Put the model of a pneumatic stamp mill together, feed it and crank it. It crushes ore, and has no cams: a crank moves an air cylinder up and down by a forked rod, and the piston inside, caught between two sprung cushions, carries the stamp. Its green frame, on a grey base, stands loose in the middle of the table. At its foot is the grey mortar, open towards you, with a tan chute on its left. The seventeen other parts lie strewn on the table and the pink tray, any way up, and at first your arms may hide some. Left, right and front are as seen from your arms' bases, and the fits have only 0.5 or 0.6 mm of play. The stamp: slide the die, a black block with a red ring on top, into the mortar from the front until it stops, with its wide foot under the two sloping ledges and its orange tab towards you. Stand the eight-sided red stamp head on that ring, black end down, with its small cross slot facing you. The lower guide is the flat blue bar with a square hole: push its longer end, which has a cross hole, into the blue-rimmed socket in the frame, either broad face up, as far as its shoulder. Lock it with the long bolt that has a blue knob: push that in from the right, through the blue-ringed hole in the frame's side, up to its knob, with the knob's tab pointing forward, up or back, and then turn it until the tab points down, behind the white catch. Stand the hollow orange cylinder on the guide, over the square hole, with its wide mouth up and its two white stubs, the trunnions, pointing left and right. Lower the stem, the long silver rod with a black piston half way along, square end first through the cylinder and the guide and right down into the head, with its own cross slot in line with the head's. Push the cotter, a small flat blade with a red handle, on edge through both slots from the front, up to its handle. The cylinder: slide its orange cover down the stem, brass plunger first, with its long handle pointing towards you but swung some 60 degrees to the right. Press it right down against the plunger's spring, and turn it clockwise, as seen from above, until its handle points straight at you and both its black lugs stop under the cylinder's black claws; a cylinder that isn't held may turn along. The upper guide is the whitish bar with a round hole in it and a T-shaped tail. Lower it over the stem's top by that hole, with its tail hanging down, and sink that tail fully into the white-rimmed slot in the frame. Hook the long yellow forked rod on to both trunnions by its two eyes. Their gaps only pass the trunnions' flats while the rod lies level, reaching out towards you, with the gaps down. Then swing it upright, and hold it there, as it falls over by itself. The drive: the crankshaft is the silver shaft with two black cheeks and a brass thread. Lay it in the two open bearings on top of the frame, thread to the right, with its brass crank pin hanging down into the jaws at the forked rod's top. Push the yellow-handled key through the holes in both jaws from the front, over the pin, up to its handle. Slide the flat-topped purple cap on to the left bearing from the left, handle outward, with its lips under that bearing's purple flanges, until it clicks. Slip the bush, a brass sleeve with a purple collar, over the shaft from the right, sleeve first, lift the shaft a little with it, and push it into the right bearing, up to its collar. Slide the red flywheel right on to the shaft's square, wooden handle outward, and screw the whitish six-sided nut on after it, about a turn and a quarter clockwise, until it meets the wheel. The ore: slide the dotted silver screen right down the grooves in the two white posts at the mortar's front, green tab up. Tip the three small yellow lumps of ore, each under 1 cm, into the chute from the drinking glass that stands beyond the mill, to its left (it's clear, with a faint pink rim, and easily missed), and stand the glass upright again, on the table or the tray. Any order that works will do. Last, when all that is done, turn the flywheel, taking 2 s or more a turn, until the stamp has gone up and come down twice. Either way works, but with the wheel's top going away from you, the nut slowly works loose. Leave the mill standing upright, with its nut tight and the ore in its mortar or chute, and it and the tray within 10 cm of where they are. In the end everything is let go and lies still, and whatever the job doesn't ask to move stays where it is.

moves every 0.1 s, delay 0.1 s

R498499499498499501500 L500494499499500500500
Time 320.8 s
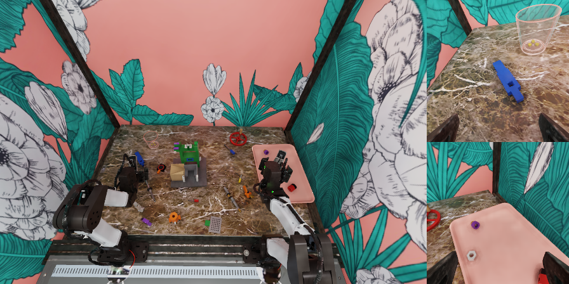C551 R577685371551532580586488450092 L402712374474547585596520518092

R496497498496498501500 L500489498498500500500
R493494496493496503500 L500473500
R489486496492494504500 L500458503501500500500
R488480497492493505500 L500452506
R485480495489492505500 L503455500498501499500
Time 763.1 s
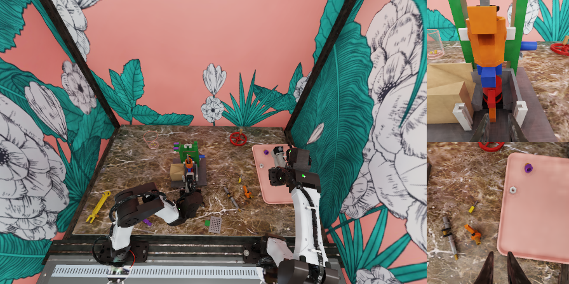C551 R562676348494582556598494519016 L478712357498526597600500503023

L492494485500497500500
L492493485
L491495487501497501500
L490497487501497501500
L491496488501497501500
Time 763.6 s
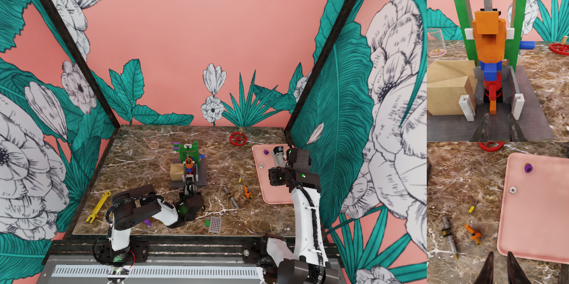C551 R562676348494582556598494519016 L478711354498526597600499503023

L491496490501497501500
L491495492501497501500
L490495494501496501500
L491496494501497501500
L491495495501497501500
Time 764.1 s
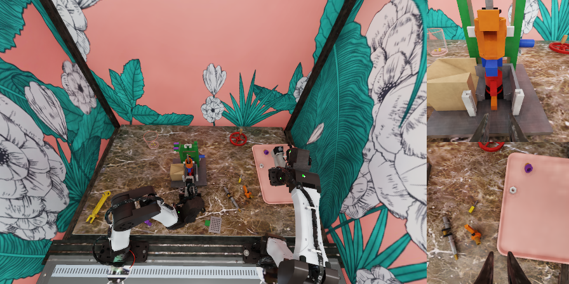C551 R562676348494582556598494519016 L478711352497526597600500503023

L492495495
L492495495
L492495495
L492495495
L492495495
L493496496
L495498497
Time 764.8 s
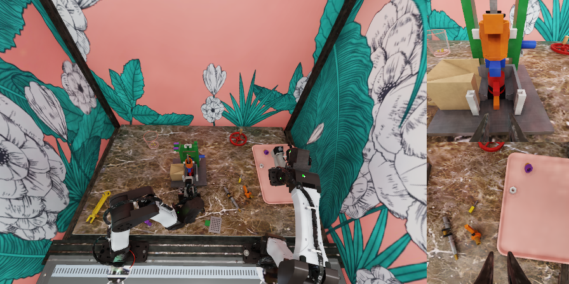C551 R562676348494582556598494519016 L477710352496525597600500504023

L497500499
L498501499
hold
hold
R499503501499502500515 L493499500497501500500
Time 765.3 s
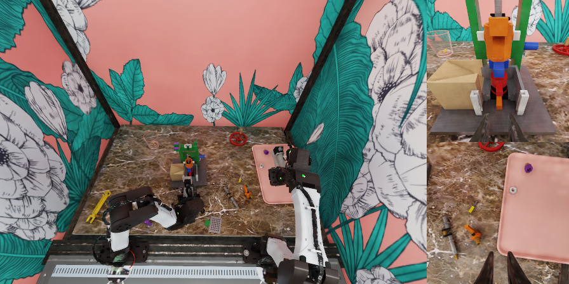C551 R562676348494582556598494519016 L476710351495525597600500506023

R497506502497505499515 L487496500495502501500
R493511503495510498508 L475492499491504501500
R490516504493514496500 L468491497487505502500
R493517504492516496500 L468496497486506503500
R496518503491520495500 L469499495484507504500
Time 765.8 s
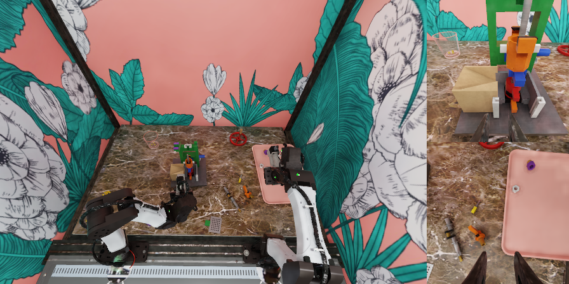C551 R557678349497584554599493515030 L467703351495530595600499505023

R497517502491522495500 L469502493482509507500
R496514501492522494500 L469503492481509507500
R496512501492522494500 L472495494483509505500
R498511501493522494500 L476492496483510505500
R498512501493521494500 L477488497484511504500
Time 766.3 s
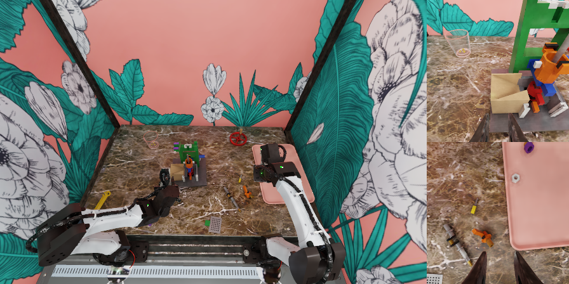C551 R552684352510589544600490498030 L452695351499542591600499502023

R501511499494518494500 L487489498486510503500
R500511498493517494500 L486487497486511503500
R498511498493517493500 L482488495485511503500
R495512499492518493500 L473486494484511503500
R498511497493515493500 L481487494487511502500
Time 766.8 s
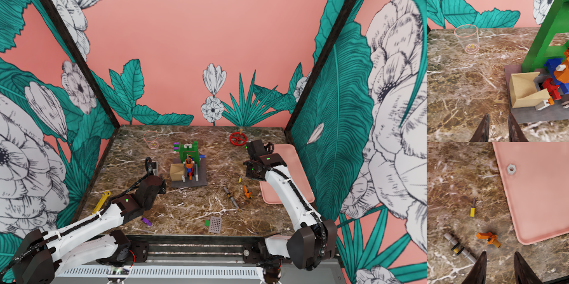C551 R548688355520592535597487481030 L440688351501554584600500499023

R499512496493516493500 L484487493486512502500
R498512496493517493500 L483488492485513502500
R495514497492518492500 L476483493485513501500
R498511496493514492500 L486484494489512500500
R499513494492515492500 L488486494488514500500
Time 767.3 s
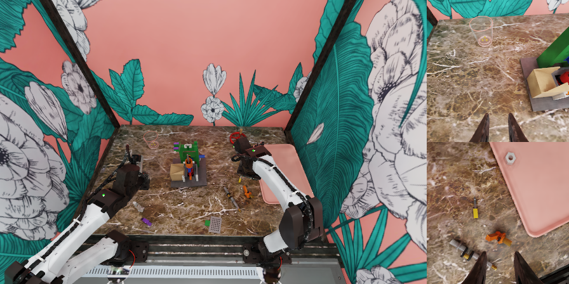C551 R543693357527593524592482466030 L425681350501566575600502497023

R498513494491517492500 L486488494485515500500
R496513494490517492500 L481487497485513499500
R492518492488519491500 L481483497487513499500
R491519489486521491500 L485484495487515498500
R496514488488517492500 L493488496490514498500
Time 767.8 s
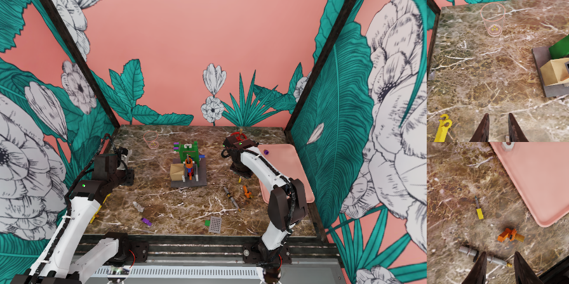C551 R538699360532594511584477450030 L413676349503578563600503492023

R496515487487518492500 L494488498492513497500
R497514485486519491500 L496490498493513497500
R498510486487515492500 L498490500495510497500
R500514482486513491500 L500491502498508497500
R504513478485511491500 L504494502498508496500
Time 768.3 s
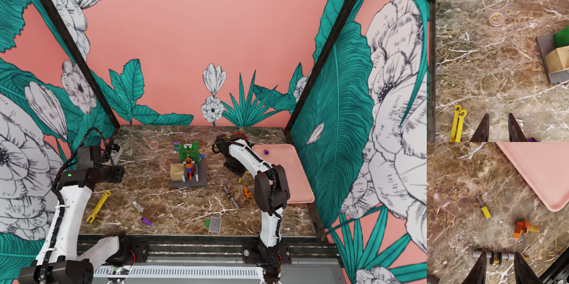C551 R534705363536593496571470436030 L406673347506584553599502486023

R504509480486509491500 L504494504499507496500
R507509480486505492500 L504493506500505496500
R510508479487502492500 L505494506502505497500
R512507479487501492500 L506494506502504497500
R514508479487500491500 L505494507502504497500
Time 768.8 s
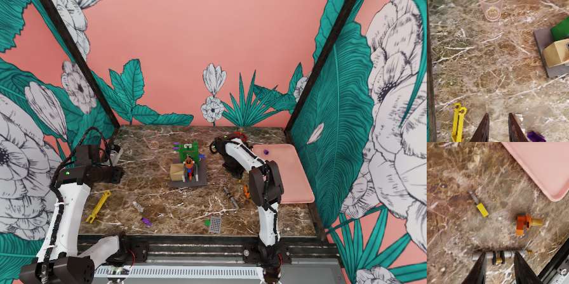C551 R533709362537592487565464433030 L406673346508586550598501482023

R514508479486500491500 L505494507502503496500
R515508479486500491500 L505495507503503497500
R516508479486500491500 L504495508504502498500
R515506479487500492500 L504495508504502498500
R514504480488500492500 L504495508504502498500
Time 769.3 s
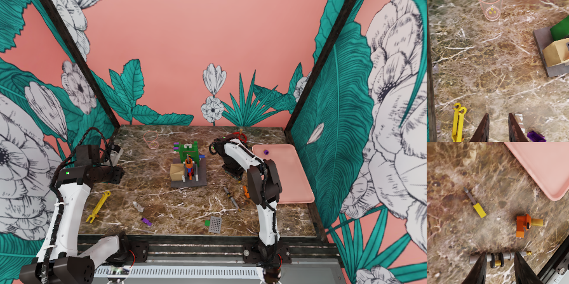C551 R533711361538591484564461434030 L406673346509586550598501482023

R514502480489499493500 L503495508504502498500
R514502480489499493500 L503496508504502498500
R514502480489499493500 L503496508504502498500
R514502480489499492500 L503496508504502498500
R514502480489500492500 L502496508503502498500
R513502482490500493500 L502497508503502498500
R512502484491499494500 L503497507503502498500
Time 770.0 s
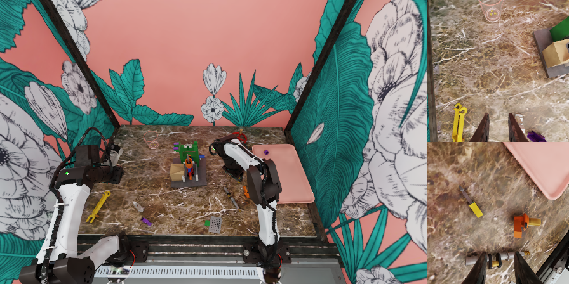C551 R534712360539590482564459435030 L406673346508586551598501482023

R511502485491499494500 L504497507503502497500
R511501485491499494500 L504497507503502497500
R511501486491500494500 L504498507502502497500
R511501486491500494500 L504498506502502498500
R510501486492500494500 L504498506502502498500
R510501486492499494500 L504498506502502498500
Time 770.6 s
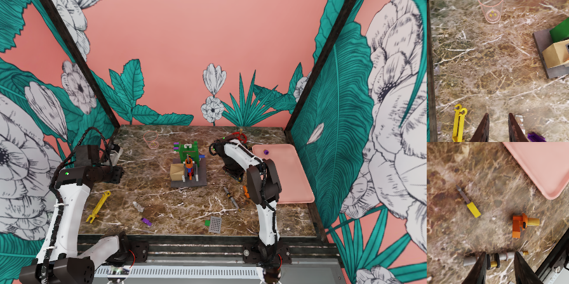C551 R534712359540590480563458435030 L406672346508586551598501482023

R510500487492499494500 L503498506502502498500
R510500487492499494500 L503498506502502498500
R510500487492499494500 L503498506502502498500
R510500487492499494500 L503498506502502498500
R510500487492499494500 L503498506502502497500
R509500488493499495500 L503498506502502498500
R508499491495500496500 L503499505
R506499494497500497500 L502499504
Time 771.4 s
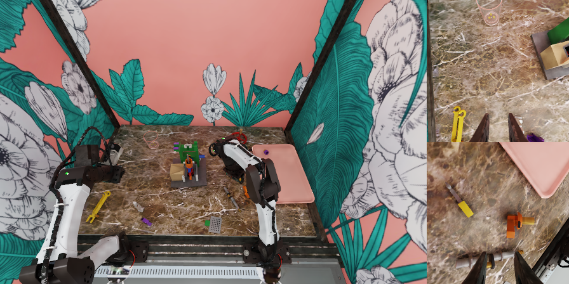C551 R535713357542588476562453437030 L406672347510585552598500481023

R505499496498500497500 L501500503
R505500497 L501500503
R505500498 L502500503
R504500498 L502500503
R504500498 L502500503
R504500498 L501500503
R504500498 L501500503
R504500498 L501500503
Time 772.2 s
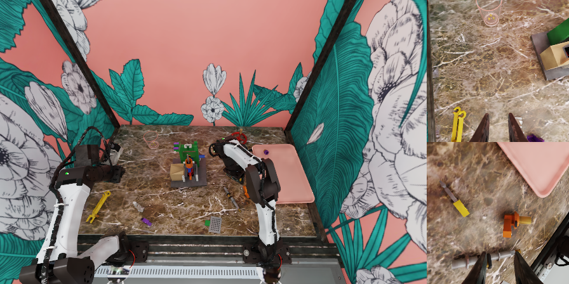C551 R536713356543587475562452438030 L407672347510585552598500481023

R504500498 L501500502
R504500498 L501500502
R504500498 L501500502
R503500499
R502500499
hold
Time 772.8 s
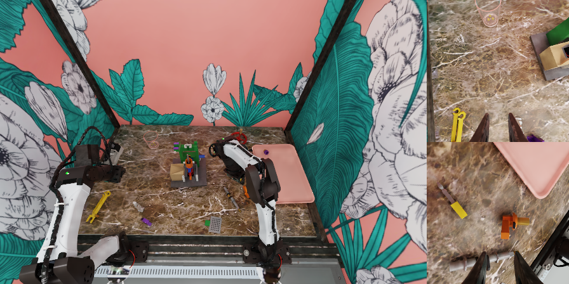C551 R536713356544586475562450439030 L407672348511584552598500480023

hold
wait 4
R502501498499500500500
R504503497497500499500
R505506496496500499500
R506507497495500499500
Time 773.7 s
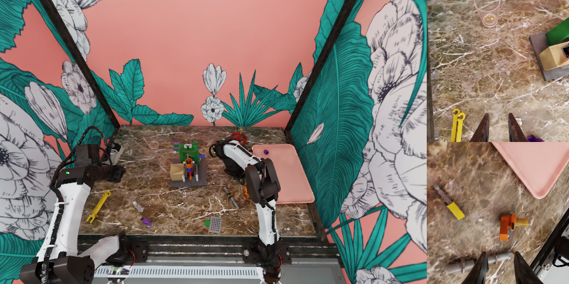C551 R537713355545585473561449439030 L407672348511584552598500480023

R505507496495499498500
R505507496495499499500
R505506495495499499500
R505505496495499499500
R504504498496499499500
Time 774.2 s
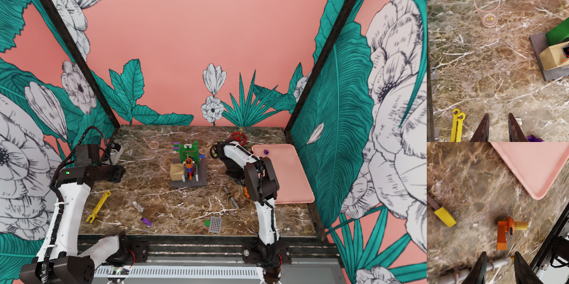C551 R539717354546583469559445441030 L407672348511584552598500480023

R503503498496498499500
R502501498497498500500
R501500498
R501499498
R501499498
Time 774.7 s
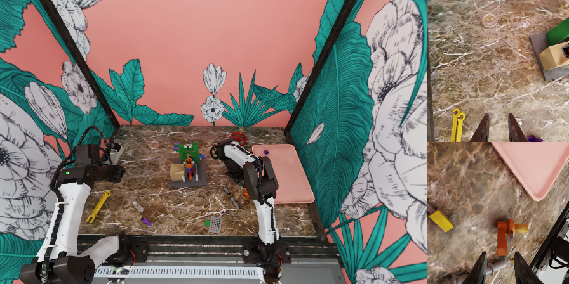C551 R540718354547582467559443442030 L407672348511584552598500480023

R501499498
R501499498
R501499498
R501499499
hold
hold
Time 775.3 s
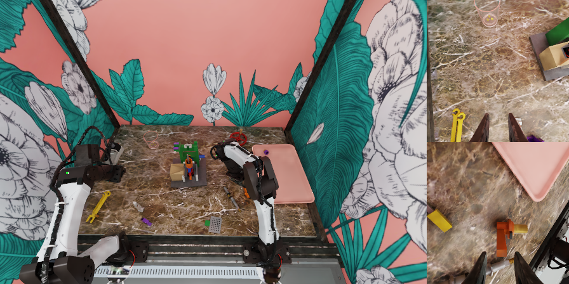C551 R540718353547582467559443444030 L407672348511584552598500480023

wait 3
R501501498
R502503497
R504506496
R504507498
R502507501
R500507504504500501500
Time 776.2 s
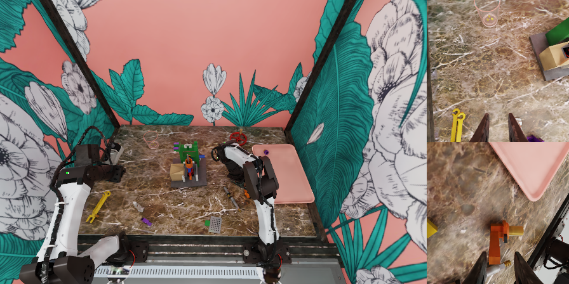C551 R542720351549579463558439446030 L407672348511584552598500480023

R499508506505500502500
R498507508506500502500
R498505509507500502500
R497504510507500503500
R497503509507500503500
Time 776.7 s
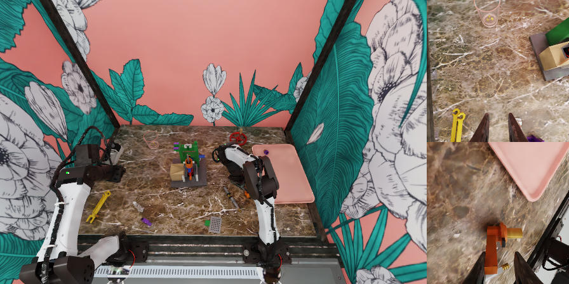C551 R543721349549578462558438447030 L407672348511584552598500480023

R496502510507500503500
R496502510507500503500
R496501510507500503500
R496501510507500503500
R496501510507500503500
R496501510507500503500
R495501510507500503500
R496501509506500502500
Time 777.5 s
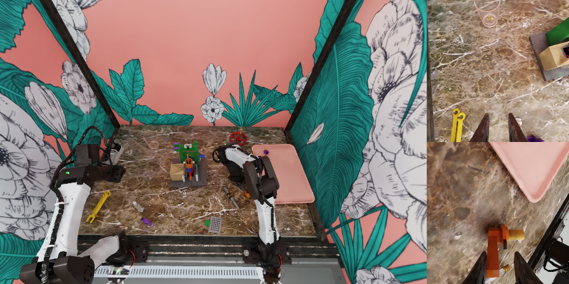C551 R543722350549579462558438447030 L407672348511584552598500480023

R497499506505500502500
R498498505504500501500
R498498504504500501500
R498498504503500501500
R498498504503500501500
R498498504503500501500
R498498504503500501500
R498498504503500501500
R498498504503500501500
R498498503503500501500
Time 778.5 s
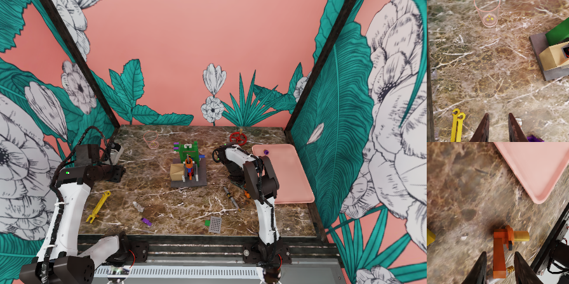C551 R543722351548580464559440446030 L407672348511584552598500480023

R499498503
R499499502
hold
hold
R499500500500500500469
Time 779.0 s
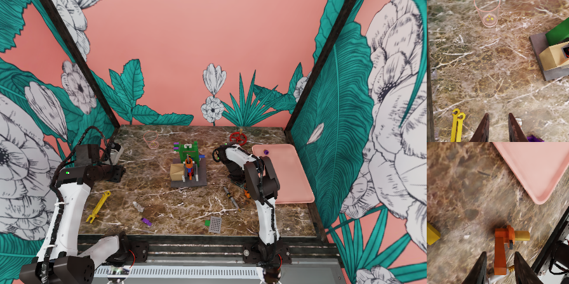C551 R542722352548581466559442444030 L407672348511584552598500480023

R499500500500500500469
R500500500500500500488
R500500500500500500490
R500500500500500500490
R500500500500500500490
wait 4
R500493500502500500490
R500487500504500501490
R500479500507500502490
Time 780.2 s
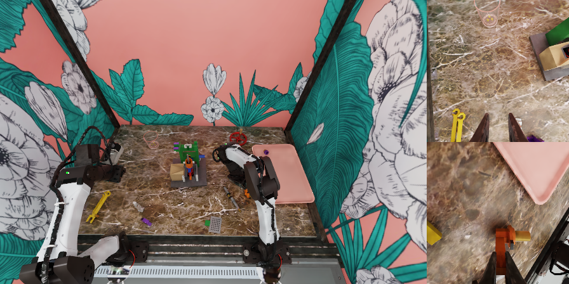C551 R542721352547582467559443444010 L407672348511584552598500480023

R500475499508500502490
R501479498506500501490
R502486496503501499490
R502495495
R502499494
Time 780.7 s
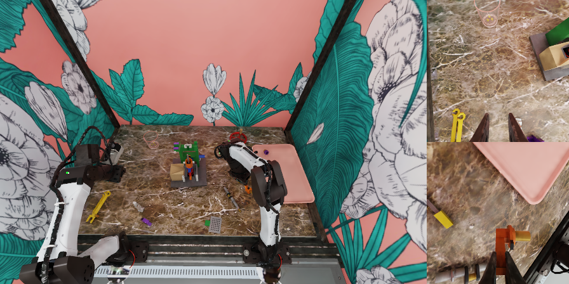C551 R542713354544587476561452438010 L407672348511584552598500480023

R502499494
R502499494
R502499494
R502499494
R502499494
R501500495
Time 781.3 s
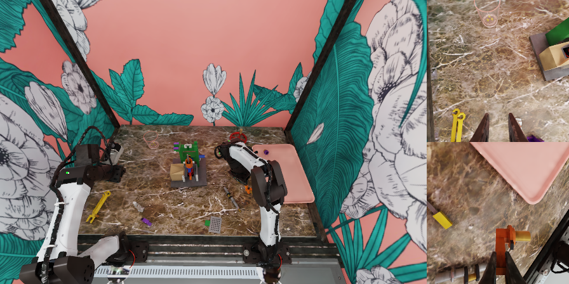C551 R542713354544586476561451437010 L407672348511584552598500480023

R501500496
R500501497
R500501498
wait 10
R503497505504500500490 L504502502503502499500
R505494511507501500490 L508504505505504498500
R508483521516501500490 L518507507509509495500
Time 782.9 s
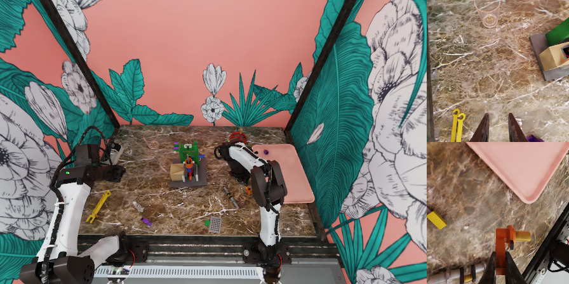C551 R543712352546585474560449438011 L407672348511584553598500480023

R510473530524501500490 L527511508511514492500
R500470533529499501490 L533513509513518490500
R492472532529497502490 L537510512515521490500
R483481531527495504490 L539509514517522489500
R476488530526494505490 L540507514518523489500
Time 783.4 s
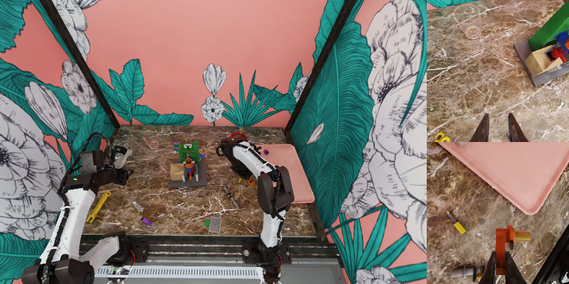C551 R544703359547588495561464429011 L414677350527576559594494465023

R470488533528494508490 L540510515517522488500
R466483537530494511490 L540512515516522488500
R462477540532494514490 L540511514517522487500
R459472541532494515490 L540510513517522487500
R457469539532494516490 L539506512518521486500
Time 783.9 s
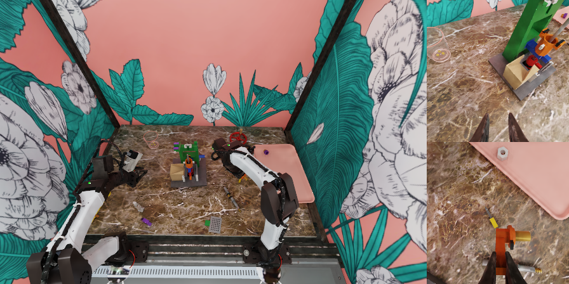C551 R533698366539589523570488429011 L426684354551562560582488443023

R456466537531494516490 L539502511519521486500
R467472530525496513490 L528498507515516489500
R467467529525497514490 L528497506515516490500
R466463528526497515490 L529498506515517489500
R470466524522497513490 L526502502512515491500
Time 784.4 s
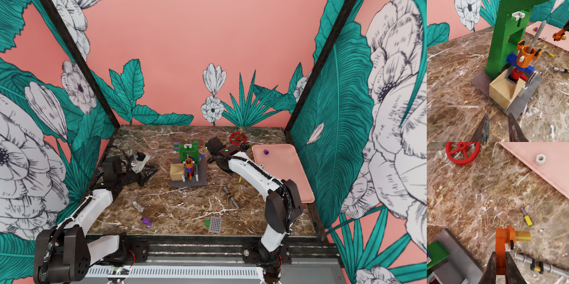C551 R521691372525585545575512435011 L436687357569544557567489427023

R468460523524497515490 L526505500511515491500
R467455524525497517490 L526501501513515490500
R470457522524497516490 L524501500512514491500
R468451521525497518490 L523503498510513492500
R466446520526497519490 L522499498512513492500
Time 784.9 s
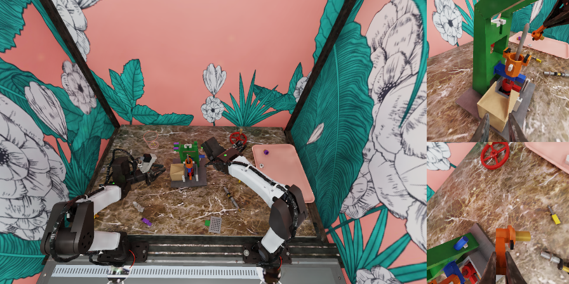C551 R511682374513578561576531443011 L443691360581532549554492416023

R469449519524497518490 L520499497510512493500
R468444517525497519490 L520496501510510494500
R469441515525497520490 L520489504511509494500
R471442513524498519490 L519486505511508495500
R470437510525497521490 L518487510509504497500
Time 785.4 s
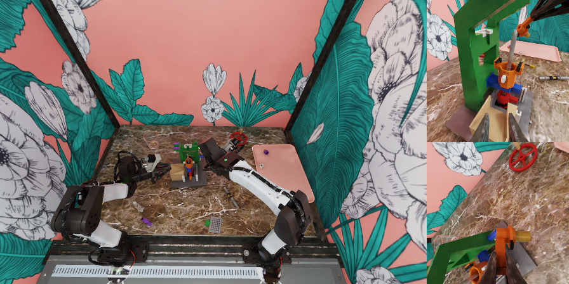C551 R502671375500568574573550454011 L449692363588521543545497411023

R471434508525497523490 L517488513508500498500
R475439507523498521490 L514493511505498499500
R476435505523498522490 L510499509503497499500
R477434503523498523490 L507500507502497500500
R478434501522497523490 L505499505
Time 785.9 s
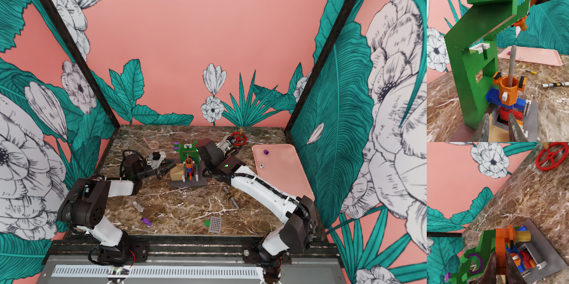C551 R495658373488554583566567466011 L455689366589517543543503410023

R480433500522497523490 L503498503
R482430498522497524490 L501499502
R483428495522497525490
R483424490523496527490 L500500501500499500500
R485420487523496529490 L500500501
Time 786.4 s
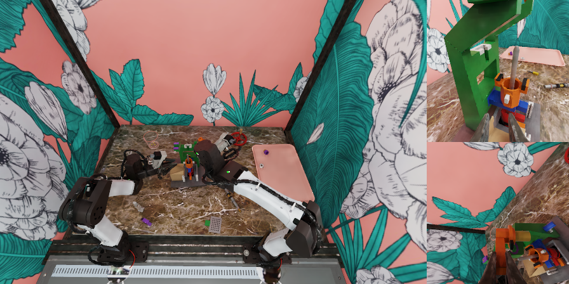C551 R489646369477539589556580479011 L455689367588517544544504410023

R489428490521497527490 L499500500
R487434489520495529490
R485440487519493531490 L499501499
R482462494515493529490 L500502498499499500500
R480477502512493528490 L500502498
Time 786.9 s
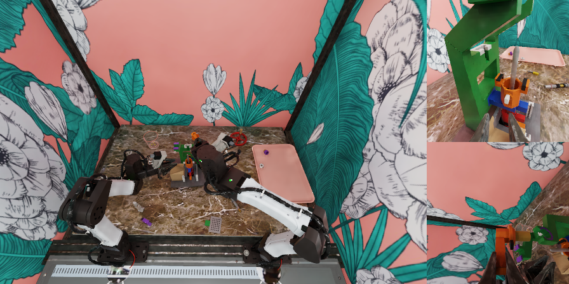C551 R485635364467522592540591493011 L455689367588517544544504410023

R480490509510494526490 L500503497
R482488509509494523490 L500503497
R483494510508494522490 L500503497
R485495510507494522490 L499504496498500500500
R488494510507494522490 L500504495
